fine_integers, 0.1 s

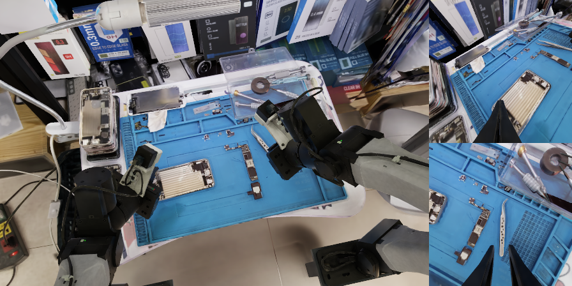R 249 -122 46, 39 21 -90, 47 -88 0, 25. L 253 145 55, 63 -52 -57, -66 -75 -6, 0. Camera 8 65 780, 36 -7 -93, -20 -98 0
24925,-12156,4557,-28685,-7129,-6729,2522,25349,14463,5531,23826,-9485,12721,0

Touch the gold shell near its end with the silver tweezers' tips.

25686,-11921,2624,-28754,-6787,-6919,2612,25348,14463,5527,23827,-9485,12719,0
